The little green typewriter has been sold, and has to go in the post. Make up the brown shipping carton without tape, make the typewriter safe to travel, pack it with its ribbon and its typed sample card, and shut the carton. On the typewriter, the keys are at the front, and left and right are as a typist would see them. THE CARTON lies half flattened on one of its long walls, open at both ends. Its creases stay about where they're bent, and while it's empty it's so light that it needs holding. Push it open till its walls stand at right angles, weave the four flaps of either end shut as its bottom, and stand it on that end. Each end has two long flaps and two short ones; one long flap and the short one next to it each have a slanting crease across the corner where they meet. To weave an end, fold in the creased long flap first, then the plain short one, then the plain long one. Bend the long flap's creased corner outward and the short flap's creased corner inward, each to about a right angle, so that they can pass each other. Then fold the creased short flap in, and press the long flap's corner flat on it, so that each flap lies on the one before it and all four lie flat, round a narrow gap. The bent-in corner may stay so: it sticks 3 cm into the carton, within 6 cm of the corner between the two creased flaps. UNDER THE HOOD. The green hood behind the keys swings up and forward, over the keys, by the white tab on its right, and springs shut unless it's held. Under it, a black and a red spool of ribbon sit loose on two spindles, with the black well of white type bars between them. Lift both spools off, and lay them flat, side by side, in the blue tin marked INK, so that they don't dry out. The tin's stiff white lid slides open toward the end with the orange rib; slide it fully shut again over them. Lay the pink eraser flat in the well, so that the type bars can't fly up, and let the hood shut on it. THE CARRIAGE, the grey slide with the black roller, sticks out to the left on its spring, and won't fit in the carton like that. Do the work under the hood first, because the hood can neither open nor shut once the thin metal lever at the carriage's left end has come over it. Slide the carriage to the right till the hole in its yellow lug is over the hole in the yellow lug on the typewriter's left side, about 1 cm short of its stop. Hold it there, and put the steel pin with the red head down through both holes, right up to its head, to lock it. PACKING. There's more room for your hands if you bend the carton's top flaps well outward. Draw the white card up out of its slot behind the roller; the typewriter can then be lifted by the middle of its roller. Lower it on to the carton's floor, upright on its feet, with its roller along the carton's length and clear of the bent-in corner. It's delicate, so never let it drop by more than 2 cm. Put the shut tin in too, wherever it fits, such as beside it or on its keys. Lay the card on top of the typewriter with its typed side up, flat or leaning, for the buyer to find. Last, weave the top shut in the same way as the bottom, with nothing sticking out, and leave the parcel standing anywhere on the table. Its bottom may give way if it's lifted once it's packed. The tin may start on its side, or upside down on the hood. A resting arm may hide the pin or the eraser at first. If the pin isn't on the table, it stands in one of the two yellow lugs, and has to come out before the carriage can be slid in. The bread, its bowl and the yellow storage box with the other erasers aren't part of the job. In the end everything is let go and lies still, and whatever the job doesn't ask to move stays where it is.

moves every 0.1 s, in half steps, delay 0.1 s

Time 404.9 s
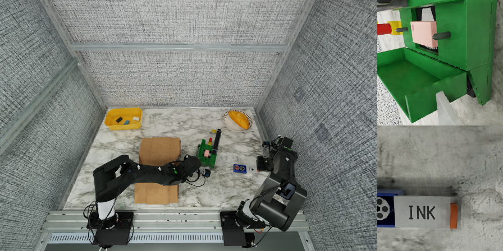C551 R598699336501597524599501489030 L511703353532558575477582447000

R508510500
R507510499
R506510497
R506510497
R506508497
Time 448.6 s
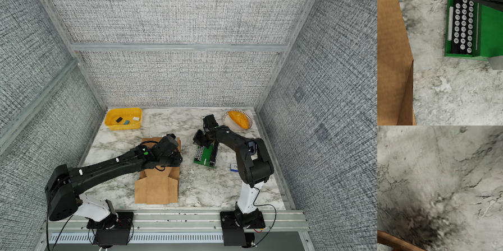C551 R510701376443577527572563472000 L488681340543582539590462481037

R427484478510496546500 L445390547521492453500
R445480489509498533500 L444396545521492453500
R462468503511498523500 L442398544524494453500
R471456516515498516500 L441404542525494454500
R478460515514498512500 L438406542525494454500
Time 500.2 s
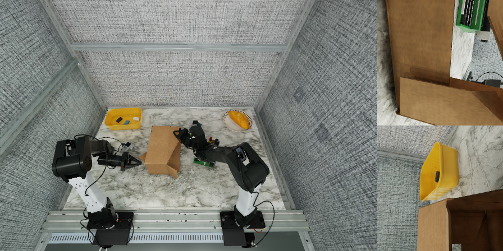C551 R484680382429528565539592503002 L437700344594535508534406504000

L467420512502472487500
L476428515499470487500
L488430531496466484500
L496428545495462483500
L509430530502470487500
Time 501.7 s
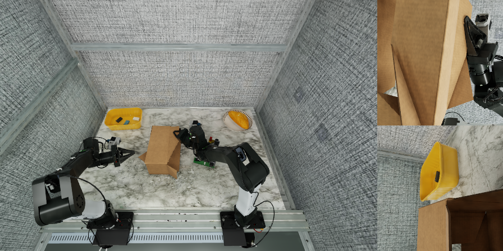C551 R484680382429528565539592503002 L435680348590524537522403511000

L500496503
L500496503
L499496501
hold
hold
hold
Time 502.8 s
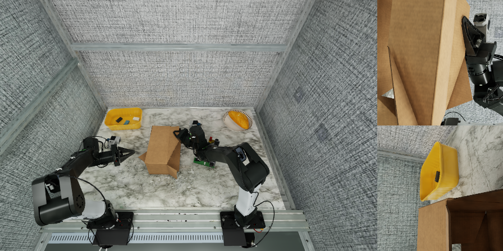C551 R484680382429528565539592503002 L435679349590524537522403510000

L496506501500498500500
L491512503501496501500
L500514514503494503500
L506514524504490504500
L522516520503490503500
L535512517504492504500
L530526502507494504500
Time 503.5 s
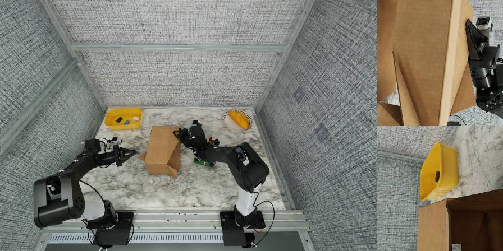C551 R484680382429528565539592503002 L439682349590523537521403510000

L520544489506496503500
L506556486504494504500
L499558487505494506500
L506552497505492506500
L513546502503490506500
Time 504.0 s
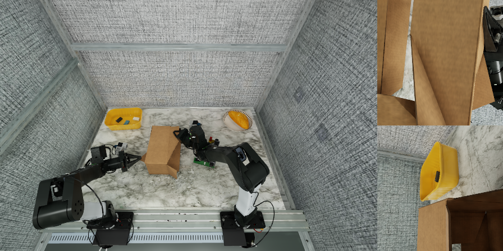C551 R484680382429528565539592503002 L442691345590522537520403510000

L525530506503488506500
L532516514504486507500
L541512505503490506500
L548516493498496504500
L533508494499496501500
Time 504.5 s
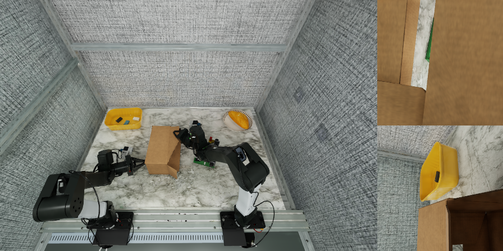C551 R485680382429528564539592503002 L449696343589524538522403511000

L526500492500500500500
R494502497 L520498489
R493502496 L519498488
R493502496 L519498488
R493502496 L519498488
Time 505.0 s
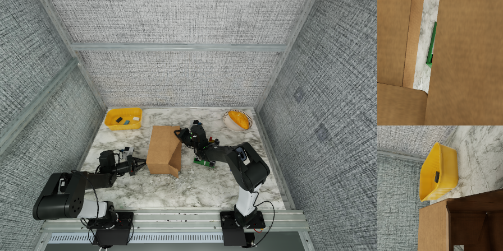C551 R485680383428528564539592504002 L450696344588525540522403512000

R493502496 L509502478499510499500
R493502496 L501506469496514498500
R493502496 L492502474497512500500
R494502497 L484498480499508499500
L480492491
L482490498504500499500
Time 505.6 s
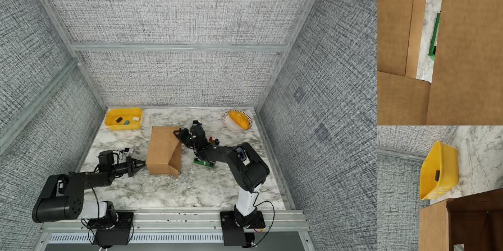C551 R485680382428528564539592504002 L448697341590525535522403514000

L483490502506500500500
L484490504507498502500
L483488508508498503500
L483488508508496503500
L484490507507496502500
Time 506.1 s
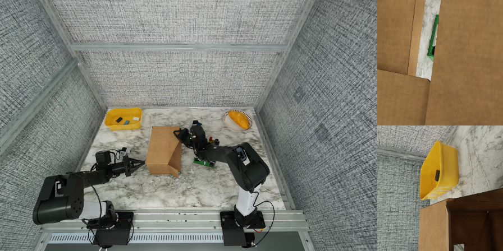C551 R485680382428528564539592504002 L445695342590524536521403513000

L490492504507498502500
L494492503506498503500
L496492504506500503500
L496494504506498503500
L496494504506498503500
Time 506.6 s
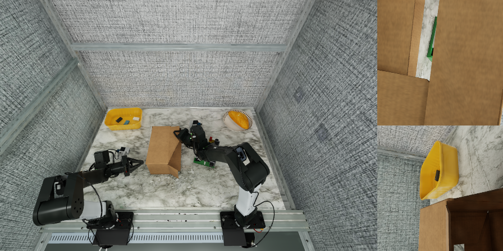C551 R485680382428528564539592504002 L444695342590524536521403512000

L496496504506498503500
L497496503
L497498503
hold
hold
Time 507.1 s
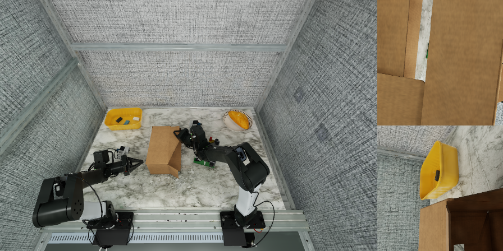C551 R485680382428528564539592504002 L444694343590524537522403510000

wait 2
R501484499494500497498 L495506491497506508500
R504464496489498494498 L492510480495512515500
R506442489489492480498 L480482505506512521500
R510420482491488470498 L472460523515512524500
R505408479492484469498 L469456529516512523500
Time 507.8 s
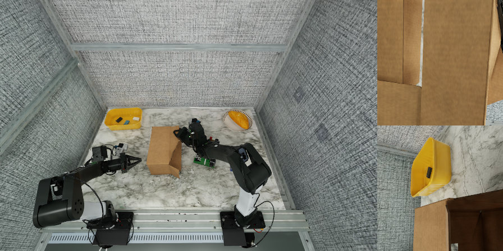C551 R485679381431540560552585503002 L440689346589529535531405501000

R498400480498482469498 L472462526513512523500
R490392487505480470498 L476474515509514521500
R486384491512480472498 L477476513506514521500
R482384495519482474498 L474470516509514521500
R480388502523484475498 L474468516509512521500
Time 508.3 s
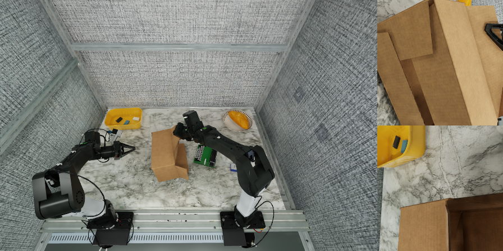C551 R483672376438565545576565510002 L433678355586537535544412483000

R476394506528486477498 L474468516509514521500
R474398508530488477498 L474468519509514521500
R469402508532488478498 L471468522511514523500
R467406506535490478498 L471468522511514523500
R464410506536492480498 L473466520509512521500
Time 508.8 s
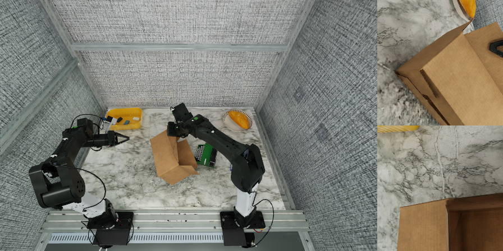C551 R477666371450578539586540531002 L427667364582544536556424466000

R463414505536492480498 L474466522508512523500
R463418507536494483498 L471464527509512521500
R463422510537496487498 L468462536511510520500
R471424516534502495498 L472472529508508514500
R467428515536502494498 L487488510501504507500
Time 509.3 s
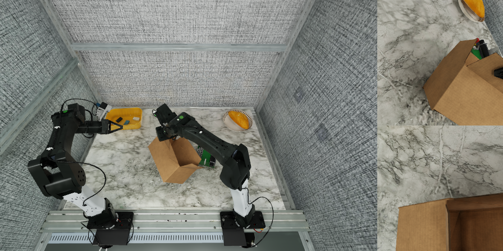C551 R469665365463584540585513551002 L420655373577550539563440451000

R460428513538500494498 L499498493496504501500
R450432508543496490498 L503506492492502500500
R446434504546494490498 L502506493493500501500
R445438505548496493498 L502506496494500500500
R443440510550496497498 L502508496494500500500
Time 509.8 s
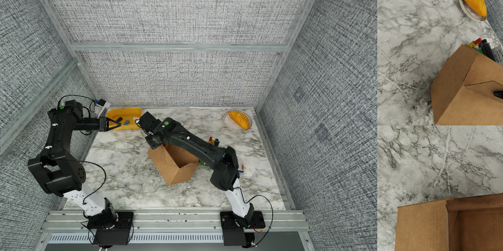C551 R461667357475585546575486565002 L419654372577551538564441450000

R444448514551498499498 L502508496493500498500
R443454515552498500498 L502508496493500498500
R442456517554498504498 L502506496494500500500
R442454517553498510498 L501506499
R448444524546504520498 L500506500
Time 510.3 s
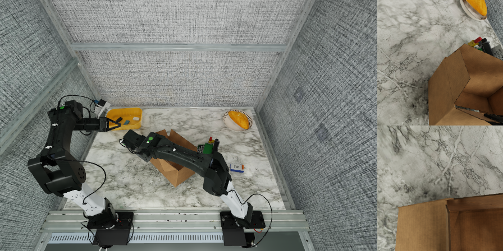C551 R454674350485580558554458573002 L420654372577552537564441451000

R455438528539508527498 L501504501
R460434530532512533498
R462434527527512535498
R461434523524512537498
R460434521523512539498
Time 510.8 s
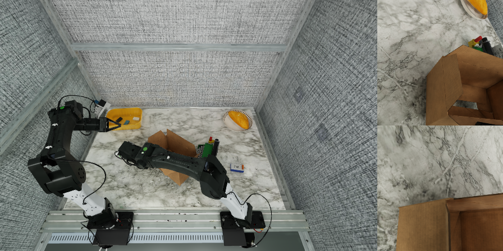C551 R452679347488576564544447572002 L419654372577552537564440451000

R461434523523514539498
R461434523521514540498
R461436523520514542498
R461436523520514542498
R463432524519516543498
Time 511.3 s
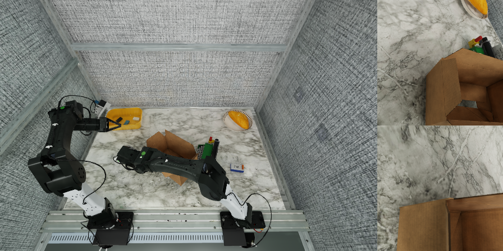C551 R451681345489575565540443572002 L419655372577552537564440452000

R464426529517516544498
R465426530516518546498
R464426531516518546498
R464426531516518546498
R465428530516516543498
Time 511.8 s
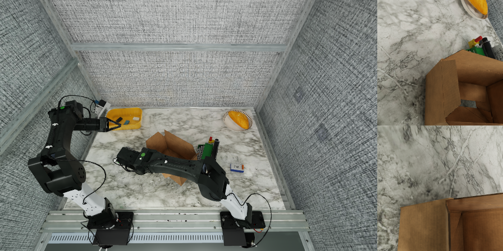C551 R451681345488574567541443571002 L419655372577552537564440452000

R470432526513514540498
R473438520510510534498
R478448515508506529498
R484458509505504520498
R493468504504502513498
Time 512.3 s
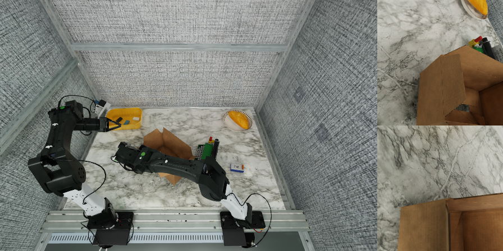C551 R447675348482568571553446565002 L419655372577552537564440452000

R497480503503500506498
R500492500
hold
R501508499
R501508499
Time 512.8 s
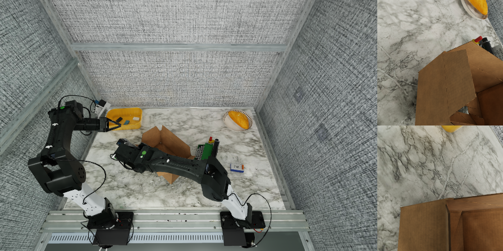C551 R446671348479566572556447564002 L419655372577552537564440452000

R501508499
R501508499
R501508499
R501506499
R501508499
R501506499
R501506499
R501506499
R501506499
R500506500
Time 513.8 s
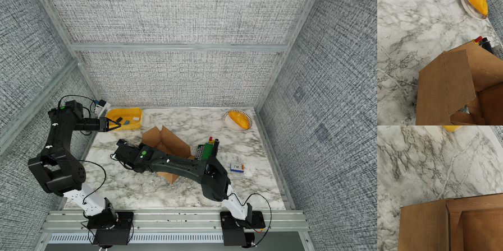C551 R446671348480566572555447564002 L419655372577552537564440452000

R500506500
R498508504509502497498 L515510510500496503500
R494512508516502496498 L533520521501494507500
R493530507521502491498 L559528516500494508500
R493546504523502487498 L575524506501494510500
R490542498517502489498 L555508503504492510500
R485550492512500492498 L552504506507492510500
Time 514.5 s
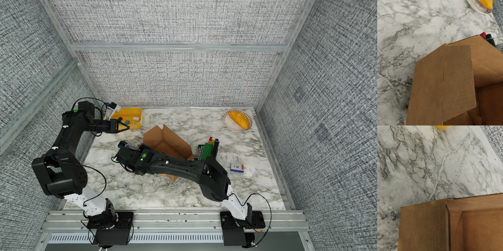C551 R447675350484561578553439559002 L431661372575556534565440454000

R482562490507498493498 L556512507507492510500
R487562493504498493498 L547516506503492509500
R493570493502498490498 L558516503503492509500
R496568493502500490498 L559514507505492509500
R496556493500500492498 L547510506507492507500
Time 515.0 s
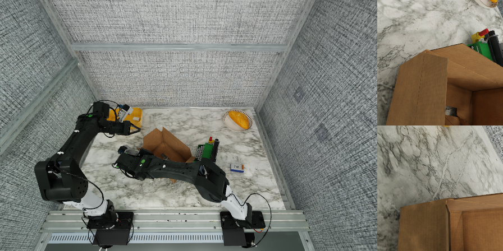C551 R446681349485560579551436558002 L443666372572561533569442457000

R496546493502500493498 L554512504505492509500
R495536494 L556516507505492509500
R495532494 L545516507505492509500
R496528496 L554520507504494507500
R497530494 L555524509503492509500
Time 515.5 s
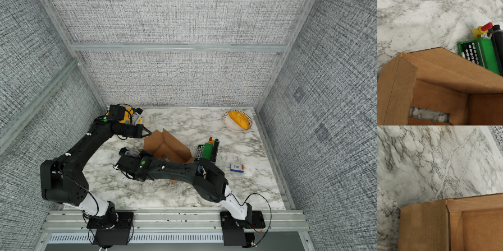C551 R446684349485559579550436558002 L456671371569565531571444457000

R497528494 L548524510503492506500
R499520496 L558532506501494507500
R499510499 L561538509501494507500
R500510500 L544532511501494507500
R500508500 L544534511506498503500
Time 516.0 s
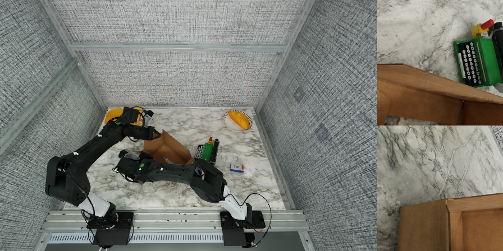C551 R446686348486559580548434557002 L469675369567569529573447457000

R500508500 L538534517508498500500
R500508500 L532544516507498502500
R500508500 L528552515
R500508500 L526536525
R500508500 L527516538506496500500
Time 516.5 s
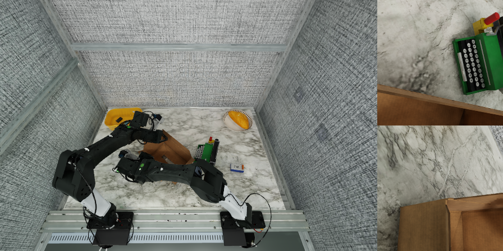C551 R446686348486559580548433557002 L475684370566570528574447457000

R500508500 L537502553509496497500
R500508500 L546492564513496496500
R500508500 L548500559513498496500
R499506499 L547512555511498498500
R497508497 L527504543511498498500
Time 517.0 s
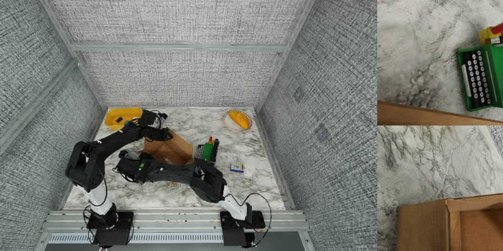C551 R446686348487558581548433556002 L481688377566571527574447458000

R497506497 L510492531511496498500
R497506497 L493466510506496500500
R497506497 L480450497500498503500
R497506497 L473424501501492501500
R497506497 L469406502506488500500
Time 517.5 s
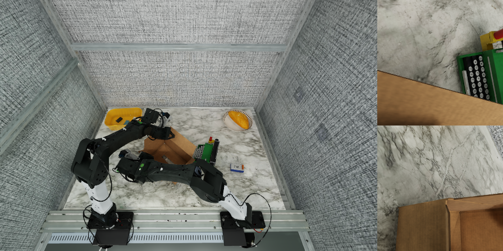C551 R446686348487558581548433556002 L482686378565572525575447460000

R497506497 L467406506510486499500
R497504497 L457410510510476499500
R499504496 L452424510508470500500
R499504499 L447438508506468500500
R499504499 L460452507506476500500
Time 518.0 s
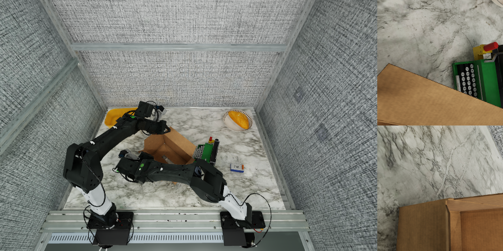C551 R446686348487558580548433556002 L476674380561571534579447468000

R500504497 L467456506507480499500
R500504497 L472460505508484500500
R500504497 L470456503510484499500
L470454503511486498500
R501504499 L473456503511486498500
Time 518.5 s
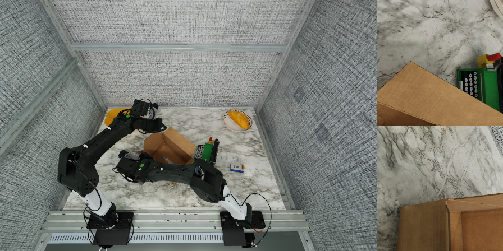C551 R446686348487558580548433556002 L472669380558571539581447474000

L477462502510488499500
R501504499 L479466501510488499500
R500504497 L476468501508490500500
R500504497 L479470501508490500500
R501504499 L482474501508492500500
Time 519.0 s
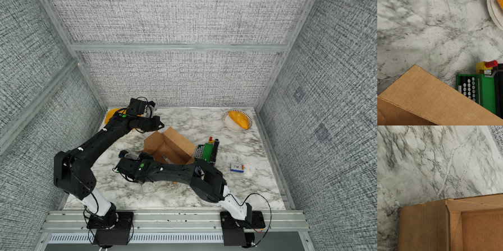C551 R446686348487558580548433556002 L469666380557570543582448477000

R501504499 L487476501508494500500
R501504499 L487478501508494500500
R500504497 L489476500510496499500
R501504499 L490476501509496497500
R501504499 L490480501507496499500
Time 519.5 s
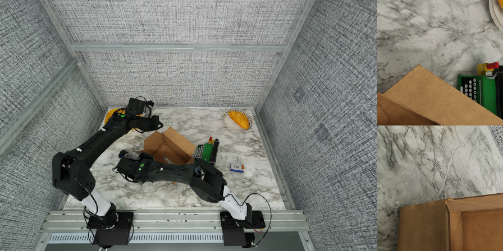C551 R446686348487558580548433556002 L468664380556570545582448478000

R501504499 L494490503
R500504497 L498502504
R500504497 L500506503
R501504499 L501504504
R501504499 L503500503
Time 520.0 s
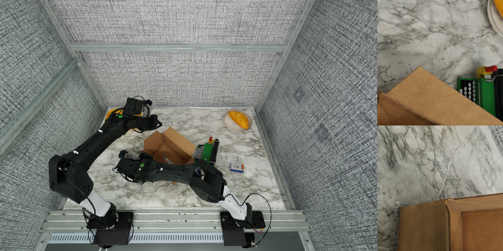C551 R446686348487558580548433556002 L467663380555569547583448478000

R501504499
R500504497
hold
R501504499
R501504499497500500532
R501504499497500500532
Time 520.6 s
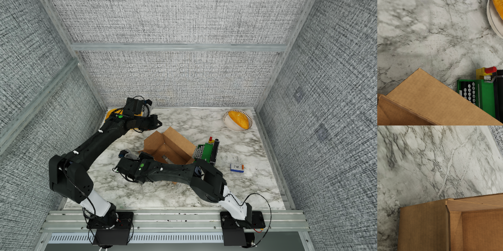C551 R445687348486559579549435558011 L467663380556569547583448478000

R501500499500500497522
R507484504504500496500
R508484506506500495500
R508484506506500495500
R519464488506502495500
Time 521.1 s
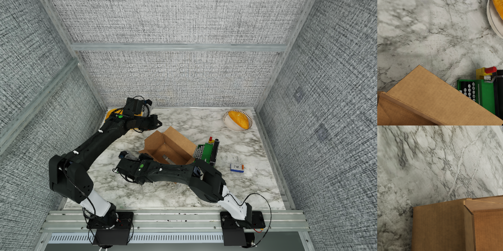C551 R445689347485561578550437559033 L467663380556569547583448478000

R529442473506506495500
R532422456504506499500
R527398439505506506500
R514394451508506514500
R524384461507512519500
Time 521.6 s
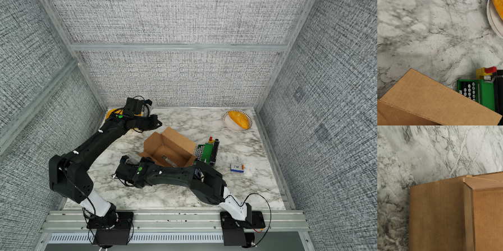C551 R449687339491565576544434561033 L467663380556569547583448478000

R539384471504518521500
R565390488501528521500
R582394497498534524500
R575406504498532524500
R579412508498530524500
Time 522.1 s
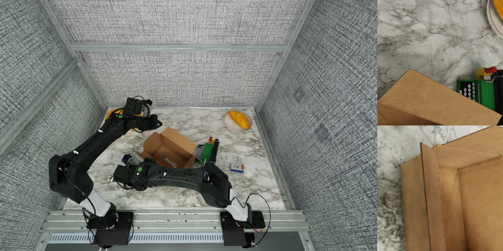C551 R459677334497567574555439558033 L467663380556569547583448478000

R585418511496530525500
R590422514496530525500
R597428513495530524500
R597436510495530521500
R597444510495528521500
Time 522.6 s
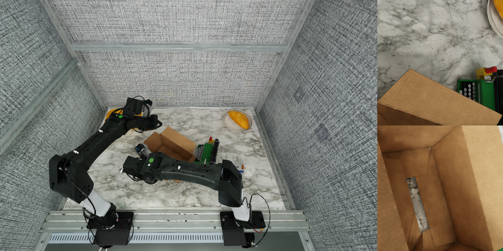C551 R474669336503571570569448549033 L468663381556569547583448478000

R599450511494528520500
R600452513494526520500
R597452513495526521500
R597456513497524520500
R596460511497524520500
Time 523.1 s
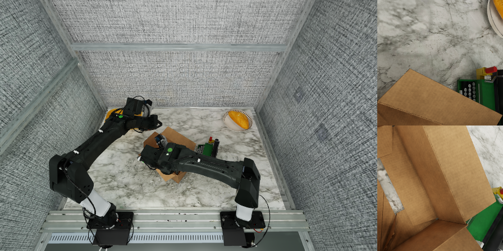C551 R492664339510576564580456540033 L468663381556569547583448478000

R594464513495522518500
R594466513495522518505 L511488500507494504514
R593470514497520517505 L525476501513490507507
R590472514497518517500 L534466501518484510505
R589474515497518517500 L551462490524486511500
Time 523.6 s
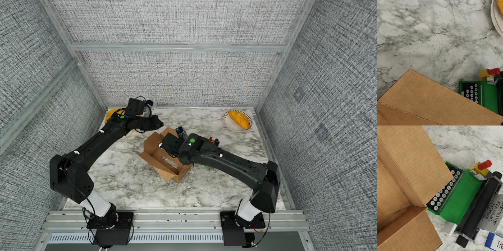C551 R511662343514581558589464528037 L471663380552570549585451479006

R586474518500516517500 L558466483525484512500
R583476521500514517500 L563468476527484511500
R580478518501512516500 L560476473525484512507
R574478521501510516500 L557484476525484512507
R570480519502508514500 L556494478525484512505
